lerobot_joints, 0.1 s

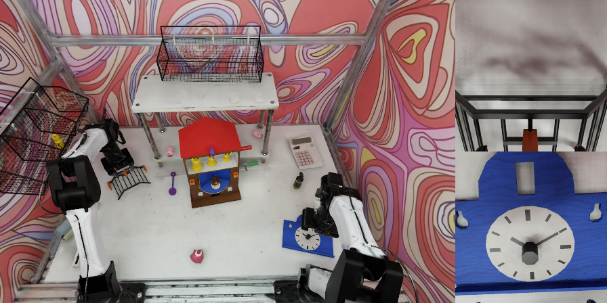R joints -15 70 45 -65 0 0, 170 -350 81, 1 1 -100, -27 -96 -1, 60. L joints 8 130 110 -70 0 -25, 438 364 60, 0 0 -100, 56 -83 0, 52. Camera -123 -58 873, 63 -1 -78, -2 -100 -1
{"right_j1.pos": -14.6, "right_j2.pos": 69.6, "right_j3.pos": 44.6, "right_j4.pos": -65.2, "right_j5.pos": 0.3, "right_j6.pos": 0.3, "right_grip.pos": 70, "left_j1.pos": 7.7, "left_j2.pos": 130.1, "left_j3.pos": 110.0, "left_j4.pos": -69.8, "left_j5.pos": 0.2, "left_j6.pos": -25.4, "left_grip.pos": 60}

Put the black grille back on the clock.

{"right_j1.pos": -14.6, "right_j2.pos": 69.6, "right_j3.pos": 44.6, "right_j4.pos": -65.2, "right_j5.pos": 0.3, "right_j6.pos": 0.3, "right_grip.pos": 70, "left_j1.pos": 7.6, "left_j2.pos": 130.7, "left_j3.pos": 109.4, "left_j4.pos": -68.7, "left_j5.pos": 0.2, "left_j6.pos": -25.5, "left_grip.pos": 61}
